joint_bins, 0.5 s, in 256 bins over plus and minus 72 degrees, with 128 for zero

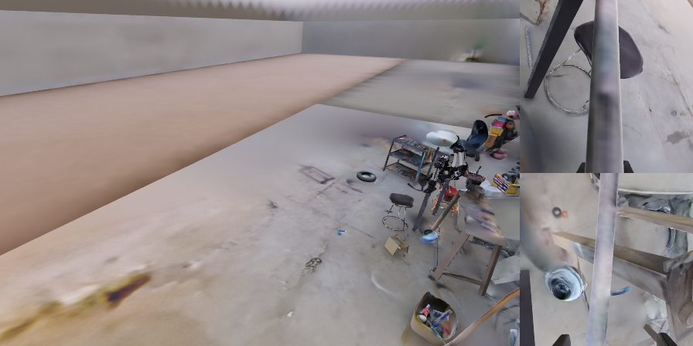R joints 97 80 68 -69 26 -6, 40 -41 857, 42 20 -89, 88 14 45, 54. L joints -34 78 21 -22 63 41, 63 86 747, -42 -79 -45, -83 15 53, 18. Camera 933 -3725 2513, -70 52 -49, 59 80 0

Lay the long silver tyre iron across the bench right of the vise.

129 128 128 128 128 128 146 128 128 128 128 129 128 0
